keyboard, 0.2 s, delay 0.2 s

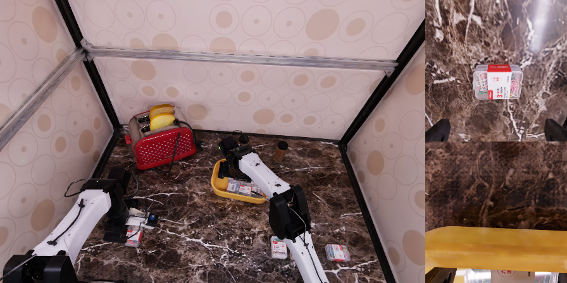R 108 841 523, 6 96 29, 99 -1 -17, 85. L -274 767 276, -1 100 -3, -8 -3 -100, 94. Camera 859, 1 76 65, 100 -2 0

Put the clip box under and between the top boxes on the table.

R> x41
